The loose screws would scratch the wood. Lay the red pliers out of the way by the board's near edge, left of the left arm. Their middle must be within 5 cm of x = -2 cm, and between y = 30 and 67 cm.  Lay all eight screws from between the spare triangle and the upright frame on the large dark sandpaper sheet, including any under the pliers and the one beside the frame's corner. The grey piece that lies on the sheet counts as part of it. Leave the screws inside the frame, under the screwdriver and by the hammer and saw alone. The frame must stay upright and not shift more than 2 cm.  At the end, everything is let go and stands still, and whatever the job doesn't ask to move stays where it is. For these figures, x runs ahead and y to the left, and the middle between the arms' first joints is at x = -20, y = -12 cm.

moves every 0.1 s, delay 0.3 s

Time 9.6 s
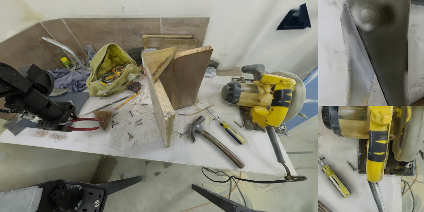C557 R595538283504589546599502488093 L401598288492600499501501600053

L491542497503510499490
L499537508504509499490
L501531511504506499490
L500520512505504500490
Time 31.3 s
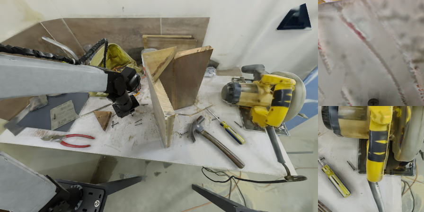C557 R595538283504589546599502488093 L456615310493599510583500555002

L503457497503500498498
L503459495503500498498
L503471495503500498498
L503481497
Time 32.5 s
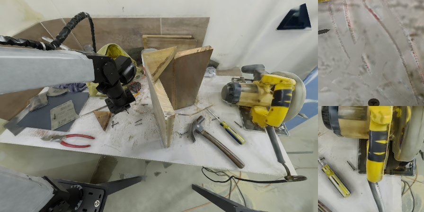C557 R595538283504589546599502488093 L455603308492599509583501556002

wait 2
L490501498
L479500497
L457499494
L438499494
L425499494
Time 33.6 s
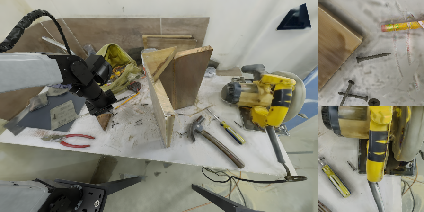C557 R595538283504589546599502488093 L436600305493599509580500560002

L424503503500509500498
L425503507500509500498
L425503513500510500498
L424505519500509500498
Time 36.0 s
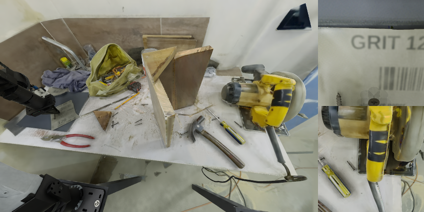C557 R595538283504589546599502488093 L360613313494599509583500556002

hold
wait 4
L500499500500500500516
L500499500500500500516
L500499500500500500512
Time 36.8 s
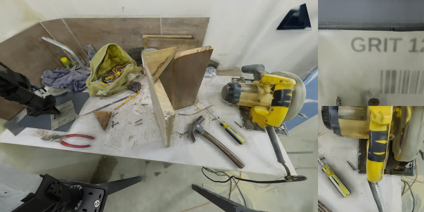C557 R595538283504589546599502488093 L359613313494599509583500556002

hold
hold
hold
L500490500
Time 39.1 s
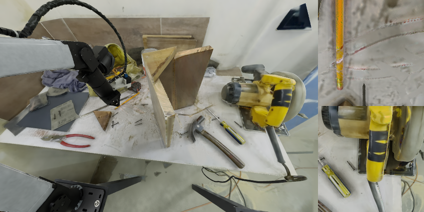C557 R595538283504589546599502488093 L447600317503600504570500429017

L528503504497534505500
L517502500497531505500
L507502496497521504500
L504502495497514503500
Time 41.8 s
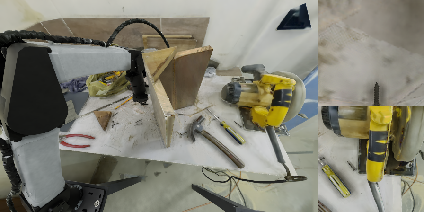C557 R595538283504589546599502488093 L472613326499600499514499401017

L501507498
L501507497
L501506497
L500506497
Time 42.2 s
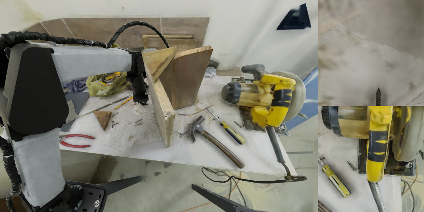C557 R595538283504589546599502488093 L472614326500600499514499401017

L500503498
hold
hold
L500500500500500499483
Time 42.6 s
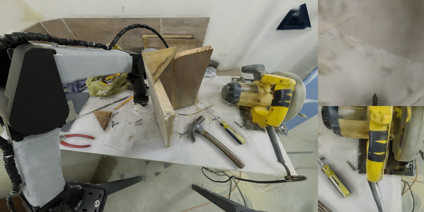C557 R595538283504589546599502488093 L472615325499600499513499401017

L500500500500500499483
L500500500500500500495
hold
hold
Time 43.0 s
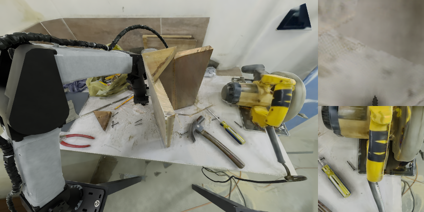C557 R595538283504589546599502488093 L472616325500600499513499401004

hold
L500492500
L499484500
L498471500
L497457501
L497454503
L495456502
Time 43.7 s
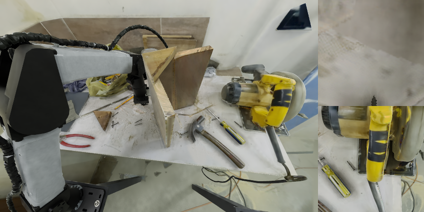C557 R595538283504589546599502488093 L472616325499600498513499401002

L495465499
L496471499
L498475502503500498498
L499476504503500498498
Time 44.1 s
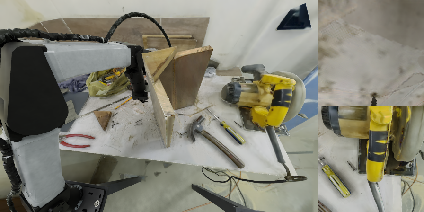C557 R595538283504589546599502488093 L472609325498600497512497401002

L499477504504500497498
L499477505504499497498
L499480504504499498498
L499486503
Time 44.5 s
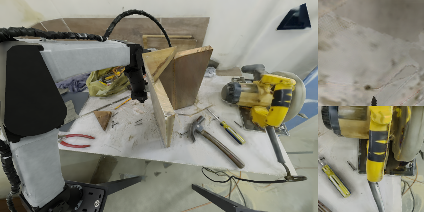C557 R595538283504589546599502488093 L471608324498600496512496401002

L499495502
hold
L499503500
L500503500
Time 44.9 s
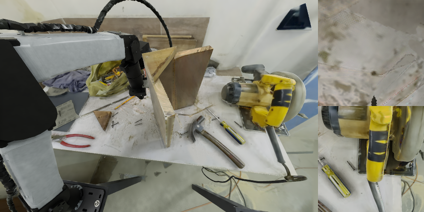C557 R595538283504589546599502488093 L471602325500600500512500401002

L500503500
L500503500
L500503500
L500503500
L500503500
L500503500
L500503500
L491502495500493500498
L481501489500485500498
L461497478500476500498
L447488473502469499498
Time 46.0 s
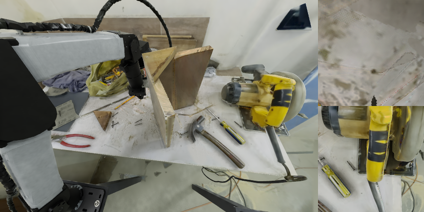C557 R595538283504589546599502488093 L471602325500600500512500401002

L438483471504463498498
L435483471505460498498
L433489475505457499498
L432493478504456499498
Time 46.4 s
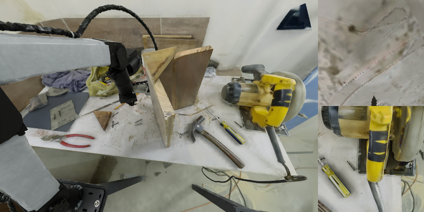C557 R595538283504589546599502488093 L457603316498600495534496406002

L429496482503454500498
L428496484502453500498
L426497490502453500498
L426498495502453500498
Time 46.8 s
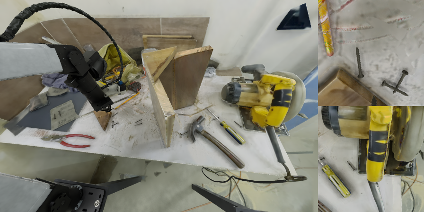C557 R595538283504589546599502488093 L433599306500600498572499431002

L426500502501455500498
L426501508501456500498
L427504521501458500498
L429507527500459500498
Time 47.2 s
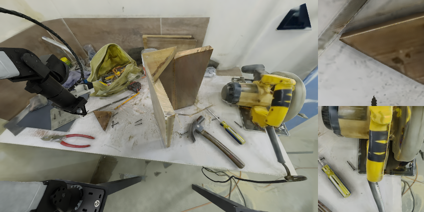C557 R595538283504589546599502488093 L407598302500600499597500476002

L433511530499463499498
L435513530498465499498
L453523520498469498498
L470533511497472498498
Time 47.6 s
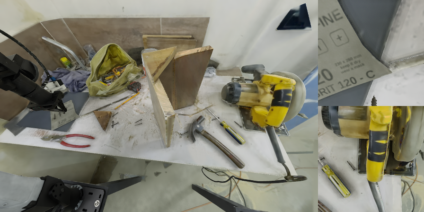C557 R595538283504589546599502488093 L381599309499600502598501521002

L491534501497482497498
L496530503499489499498
L498521504501495500498
L500519502
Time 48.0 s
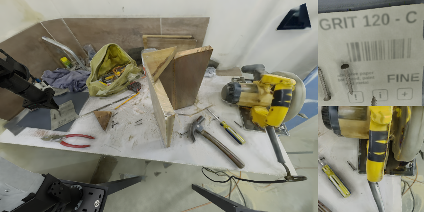C557 R595538283504589546599502488093 L365606314500600500587500550002

L501516501
L502514499
L502512499
L503512498
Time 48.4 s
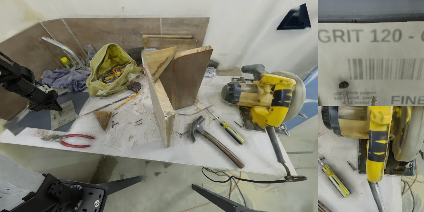C557 R595538283504589546599502488093 L364610316500600501584500555002

L503512497497499499498
L503511497497499499498
L503510497497499499498
L502506498
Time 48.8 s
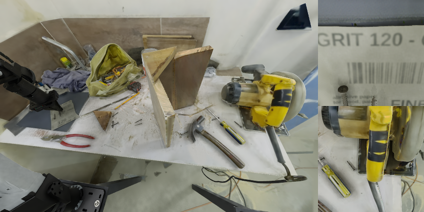C557 R595538283504589546599502488093 L364610316499600502584500555002

L500502499
hold
hold
hold
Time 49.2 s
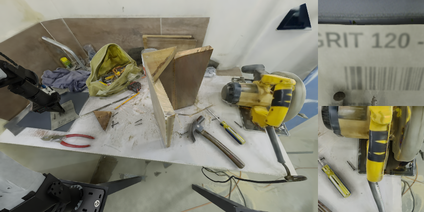C557 R595538283504589546599502488093 L365613315501600499583500556002

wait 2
L500500500500500500514
L500500500500500500513
L500500500500500500510
hold
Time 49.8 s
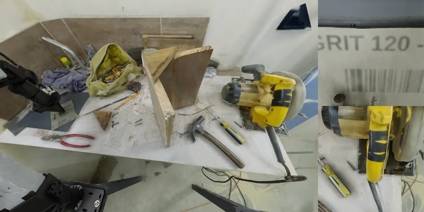C557 R595538283504589546599502488093 L365613315501600500583500556003

hold
hold
L500492500
L500484500
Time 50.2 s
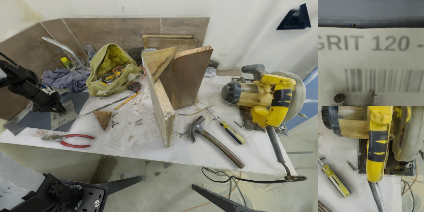C557 R595538283504589546599502488093 L365613315501600500583500556014

L504470498500506500500
L507457496501512500500
L519455489502524501500
L532455482503534501500
L544464477503544501500
L549475475502550500500
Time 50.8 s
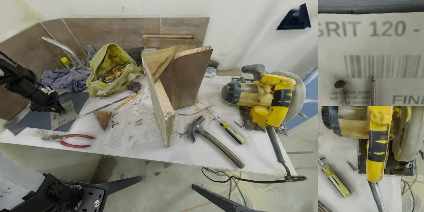C557 R595538283504589546599502488093 L366610314502600497585500552014

L549485478502554500500
L548488483503556501500
L548488490505555501500
L548487494506554501500
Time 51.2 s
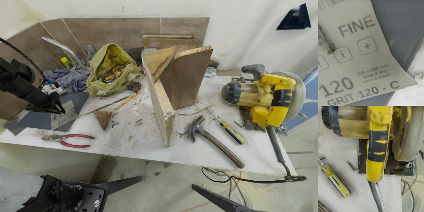C557 R595538283504589546599502488093 L379602306502600497599498516014

L548489499506550501500
L549491501505545501500
L555493507505534501500
L560495511505524501500
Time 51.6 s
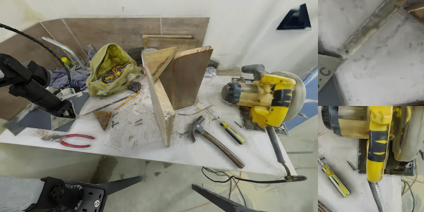C557 R595538283504589546599502488093 L396602301502600496593496463014

L563496519505513501500
L564497523504505500500
L552498524504499500500
L540498524503496500500
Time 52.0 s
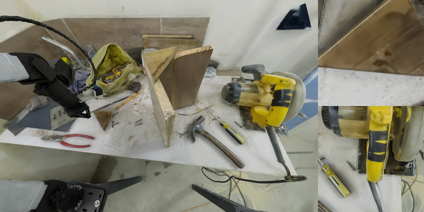C557 R595538283504589546599502488093 L415602302501600496573497432014

L526496518503495500500
L518495515503495500500
L511494510503497500500
L506494507503498500500
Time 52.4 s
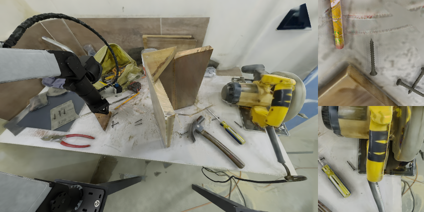C557 R595538283504589546599502488093 L432603308500600497570498428014

L503494506
L503494506
L503493506
L503494506
